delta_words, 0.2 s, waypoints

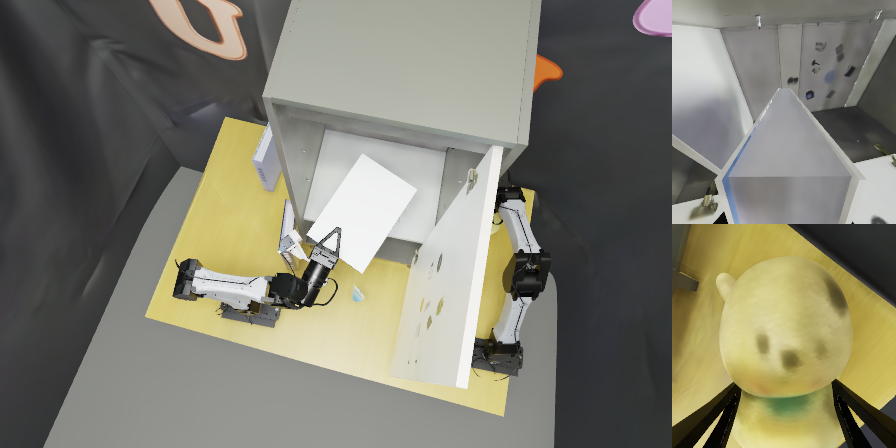R 479 1444 525, -9 98 20, 96 3 28, 94. L 3 1076 326, 46 -16 87, 0 -98 -18, 31. Camera 1519, 0 95 31, 100 0 0

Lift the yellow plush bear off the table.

R right 1 down 5 near 8 tipnear 1 cw 14 tipright 1 open 1 L left 2 down 25 away 18 tipnear 8 ccw 9 tipright 1 close 31
